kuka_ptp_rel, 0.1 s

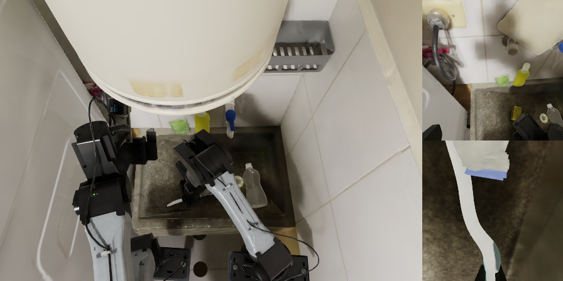R joints 39 160 67 11 -15 109, 247 102 -13, -5 29 -95, -93 -36 -7, 9. L joints 19 45 43 -33 15 10, 273 201 478, 83 0 -56, 1 -100 1, 92. Camera -42 4 1097, 44 1 -90, 6 -100 1

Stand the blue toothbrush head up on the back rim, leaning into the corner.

R: PTP_REL {A1 -1.06, A2 -0.52, A3 -0.83, A4 0.26, A5 2.35, A6 -2.02}
R: GRIP(2.5)
